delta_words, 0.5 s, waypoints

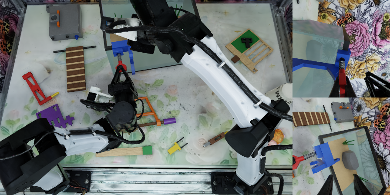R -47 559 406, -46 70 54, 19 -52 83, 35. L -90 656 333, -14 -1 99, -20 -98 -4, 9. Camera 844, -1 94 34, 100 2 0

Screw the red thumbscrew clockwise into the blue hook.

R right 0 open 1 L left 2 down 1 away 3 tipaway 0 close 9
